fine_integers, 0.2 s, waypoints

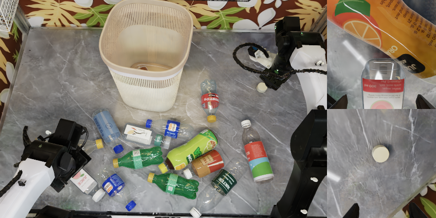R 454 -337 127, 17 -18 -97, 67 -70 24, 54. L 164 296 67, 10 14 -99, 77 -63 -1, 80. Camera -20 20 912, 42 0 -91, 2 -100 1
45427,-33745,12661,27049,10771,1306,5446,16374,29556,6692,-27608,-13036,-2300,7955

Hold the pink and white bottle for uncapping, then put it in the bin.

45454,-33614,12527,27077,10787,1262,5779,16838,29456,3930,-27652,-12859,-2163,8052
